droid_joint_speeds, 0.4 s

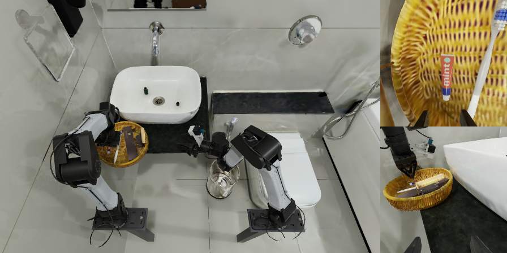R joints 40 127 45 77 -30 4, 322 72 84, 33 94 -7, 93 -34 -12, 52. L joints 9 98 64 -50 -18 5, 304 414 64, 4 32 -95, 9 -94 -31, 34. Camera -151 20 905, 56 1 -83, 1 -100 -1

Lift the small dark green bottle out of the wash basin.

[0.00, 0.00, 0.00, 0.00, 0.00, 0.00, 0.45, -0.19, -0.44, 0.11, -0.14, 0.19, -0.17, 0.64]
